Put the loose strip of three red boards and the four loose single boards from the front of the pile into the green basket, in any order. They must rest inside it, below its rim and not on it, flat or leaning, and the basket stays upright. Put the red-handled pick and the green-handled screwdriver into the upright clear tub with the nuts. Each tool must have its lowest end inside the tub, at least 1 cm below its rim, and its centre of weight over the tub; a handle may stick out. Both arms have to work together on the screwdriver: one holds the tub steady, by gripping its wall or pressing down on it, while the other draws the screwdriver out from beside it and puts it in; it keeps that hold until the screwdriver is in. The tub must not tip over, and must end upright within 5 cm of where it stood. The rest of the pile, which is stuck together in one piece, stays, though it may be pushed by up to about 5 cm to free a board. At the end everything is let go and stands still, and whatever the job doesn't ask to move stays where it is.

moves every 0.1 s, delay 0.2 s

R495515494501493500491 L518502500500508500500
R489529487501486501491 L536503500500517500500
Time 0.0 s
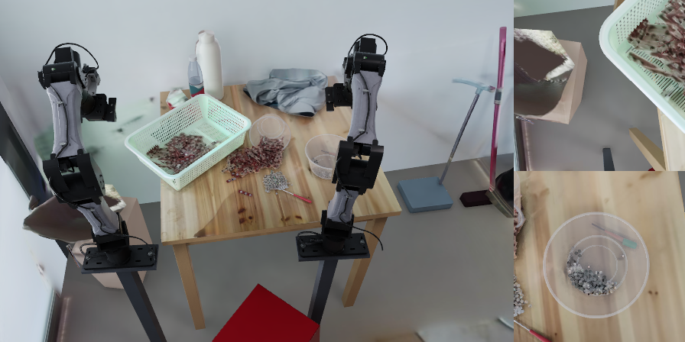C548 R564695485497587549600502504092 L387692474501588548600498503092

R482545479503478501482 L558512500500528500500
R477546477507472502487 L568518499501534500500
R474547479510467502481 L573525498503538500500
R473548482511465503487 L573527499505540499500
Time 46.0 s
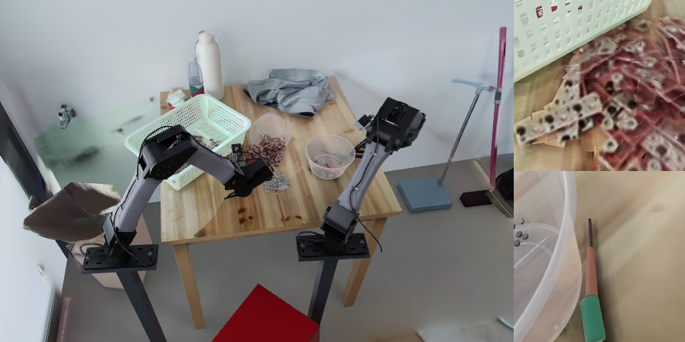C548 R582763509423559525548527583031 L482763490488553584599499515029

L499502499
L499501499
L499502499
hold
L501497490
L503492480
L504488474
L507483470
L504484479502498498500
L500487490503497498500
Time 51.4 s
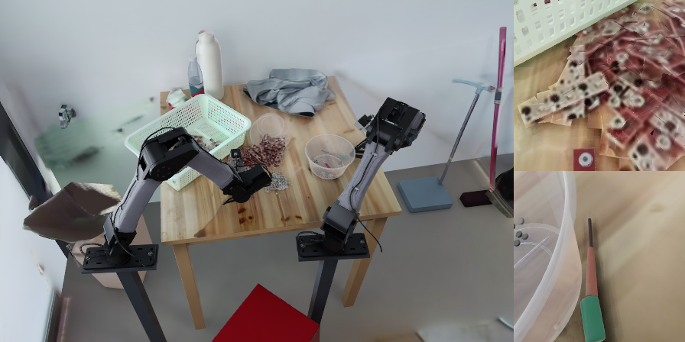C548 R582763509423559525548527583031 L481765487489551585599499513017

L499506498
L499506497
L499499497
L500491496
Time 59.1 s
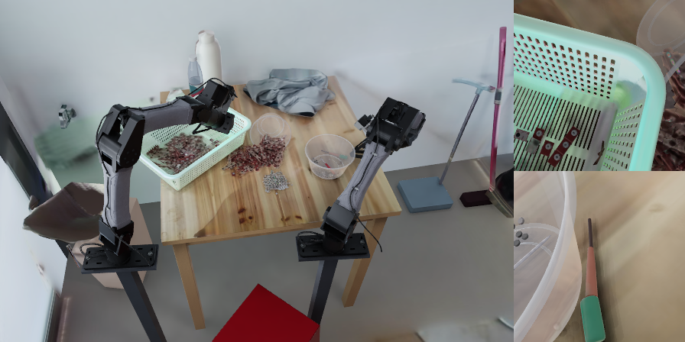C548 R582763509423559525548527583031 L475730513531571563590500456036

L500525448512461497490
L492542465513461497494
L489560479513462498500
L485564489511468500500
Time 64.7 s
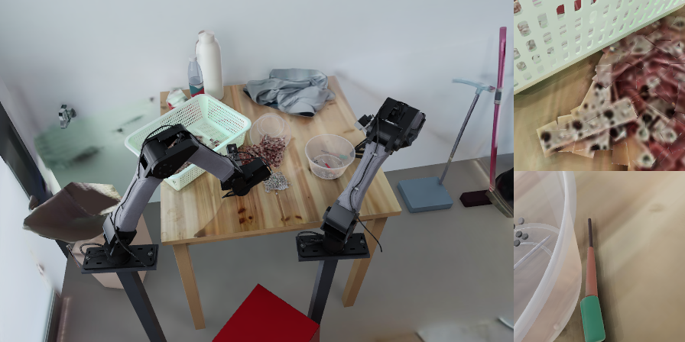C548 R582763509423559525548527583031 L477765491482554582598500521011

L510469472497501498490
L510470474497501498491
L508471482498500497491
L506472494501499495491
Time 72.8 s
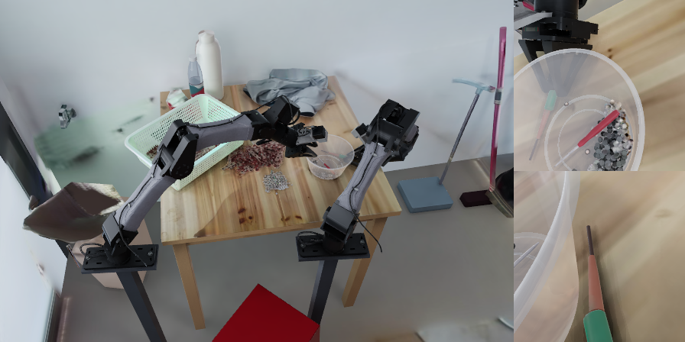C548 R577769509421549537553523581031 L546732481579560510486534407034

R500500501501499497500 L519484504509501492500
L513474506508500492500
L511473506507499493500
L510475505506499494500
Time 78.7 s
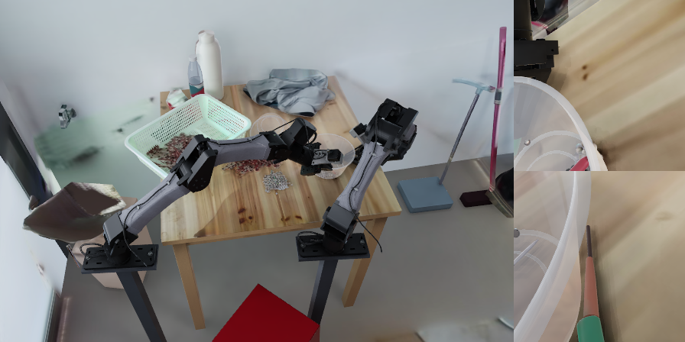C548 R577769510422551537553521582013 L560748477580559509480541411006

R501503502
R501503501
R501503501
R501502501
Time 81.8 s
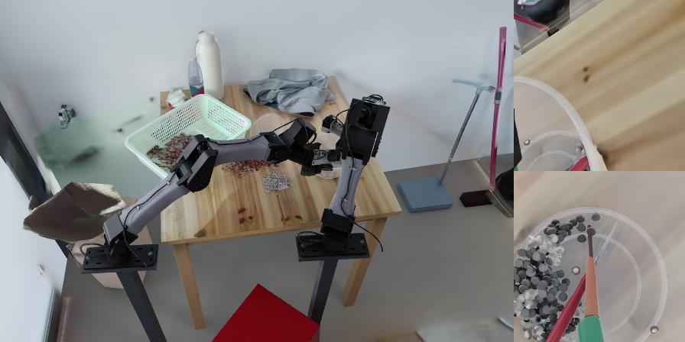C548 R568755498466591522558503581014 L560748477581558509480541411006

R496496496
R496496496
R496495497
R498495498
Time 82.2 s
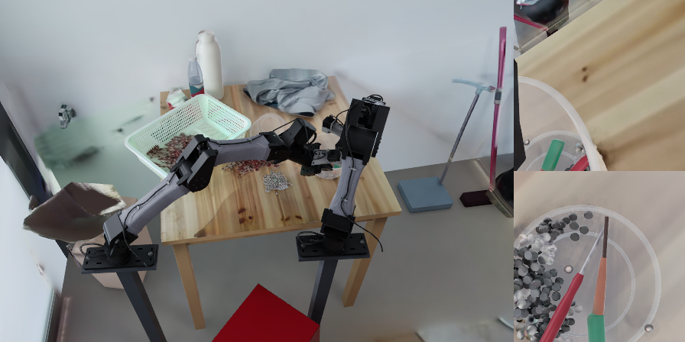C548 R569756498467592522559502581025 L560748477580559509480541411006

R498497498
R498500498
R498501498
R499500499
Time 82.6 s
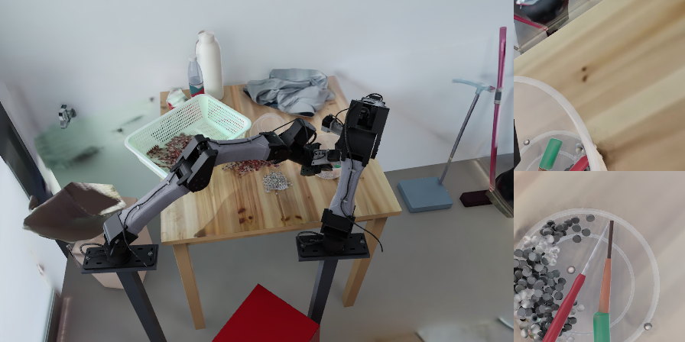C548 R568754498467592523558500581025 L560748477580559509480541411006

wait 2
R501485498 L500499500500500500514
R503471497 L500499500500500500514
R514455491501505503500 L501498500500500500526
R525443487504511504500 L504493502501500498516
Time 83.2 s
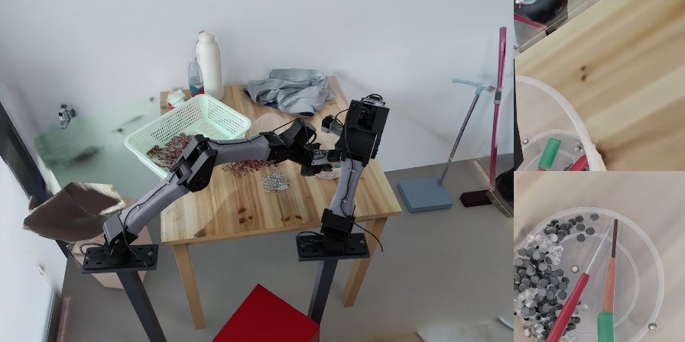C548 R568754497467592522558502581025 L559749476580560509480540411013

R529451480504514505500 L505491503502500497508
R525462478503514506500 L506488504503500496500
R512479485501508506500 L507474504504500494500
R504488493501503505500 L507461504505500492500
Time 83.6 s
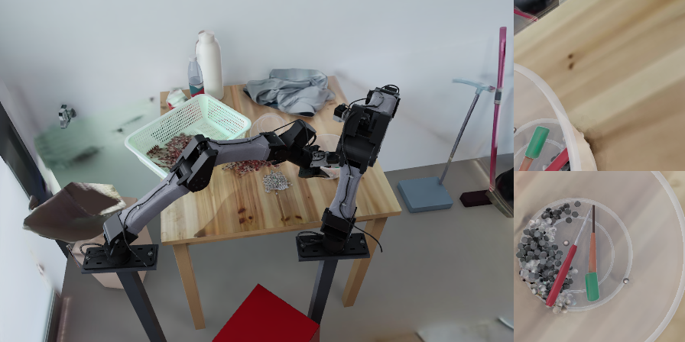C548 R576740493469590530568499574025 L558751476578562508478538410034

R500491499501501504500 L506443504506500489500
R501492502 L505427503508500487500
R502492502 L505420503508500486500
R503492503 L504422502508500486500
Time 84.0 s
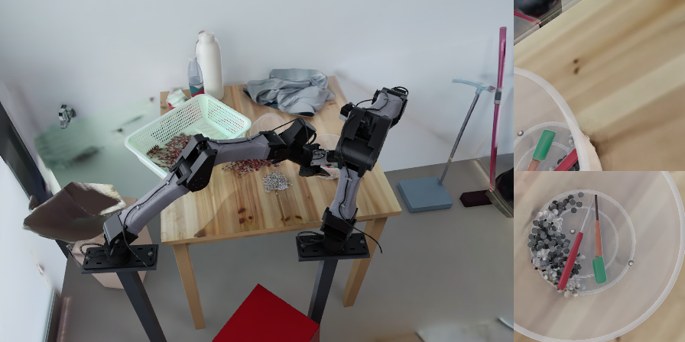C548 R577738490467589531571502570025 L559747476579561508479539410034

R503493503 L503445502506500490500
R502496502 L503466502504500493500
R500500500 L504478502503500494500
L503481502503500495500
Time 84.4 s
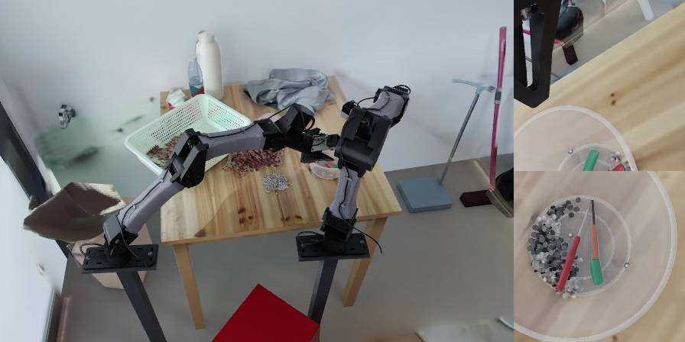C548 R578735490466588533572501570025 L559731476584553511483545412034

R500502500 L503481502503500495500
R500502500 L503481502503500495500
R500502500 L503481502503500495500
R500502500 L503482501503500495500
R501502500 L503484501503500496500
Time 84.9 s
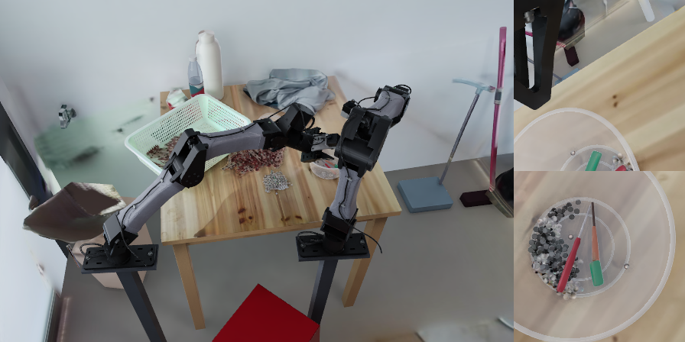C548 R578735490466588533572502570025 L559730476584553511483546413034

L502490501502500497500
L501498501
L500503501
L500506500
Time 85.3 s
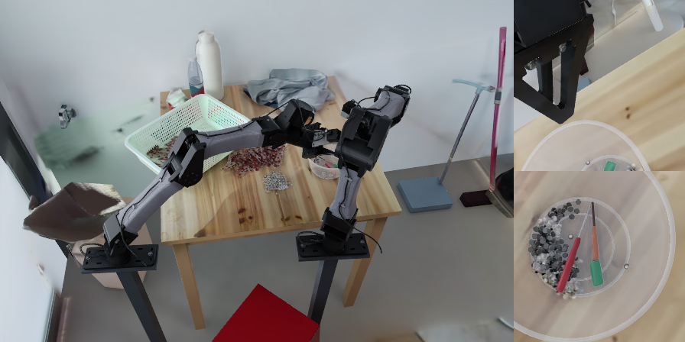C548 R578735490466588533572501570025 L560724476587548512485549414034

L499506500
L499506500
L499506500
L499506500
L499506500
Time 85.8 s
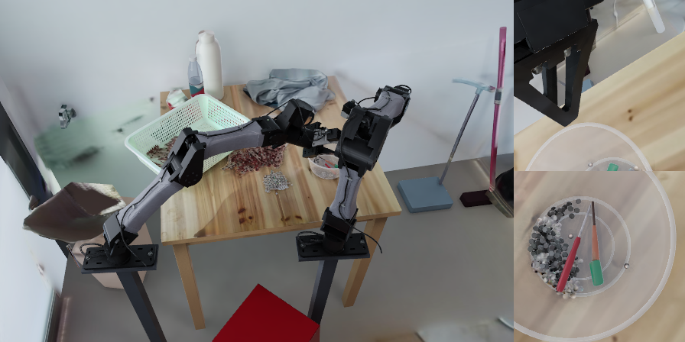C548 R578735490466588533571502570025 L560724477587548513486549414034

L499506500
L499506500
L499505500
L500502500
hold
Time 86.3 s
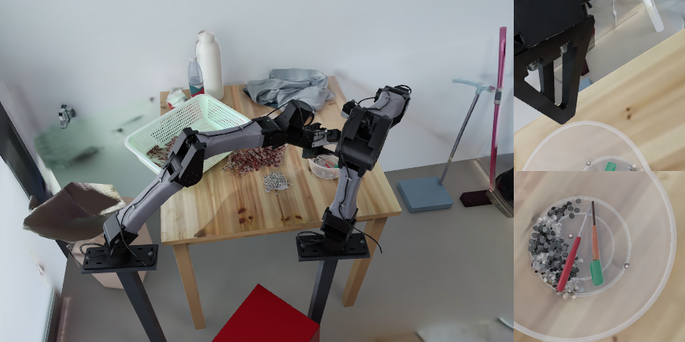C548 R578735490466588533571502570025 L560725476587548512485549414034

hold
hold
hold
hold
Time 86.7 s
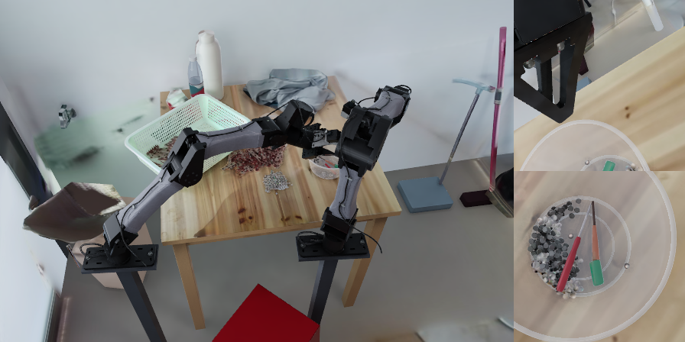C548 R578735490466588533571502570025 L560725476587548512485549414034

hold
hold
hold
hold
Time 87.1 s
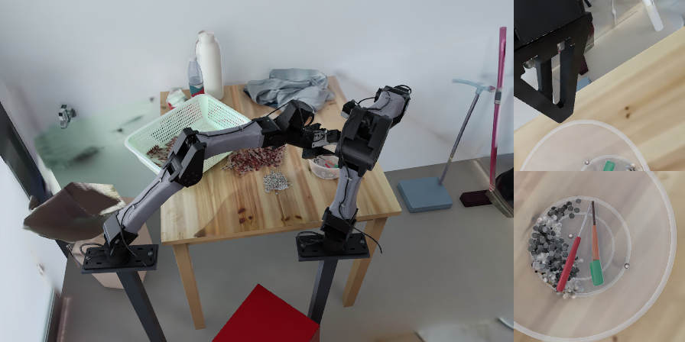C548 R578735490466588533571502570025 L560725476587548512485549414034

hold
hold
hold
hold
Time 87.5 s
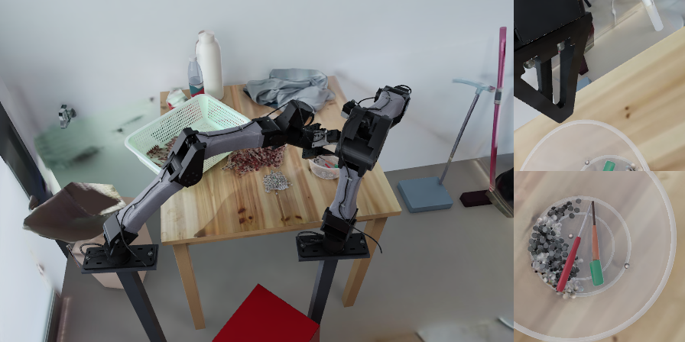C548 R578735490466588533571502570025 L560725476587548512485549414034

done
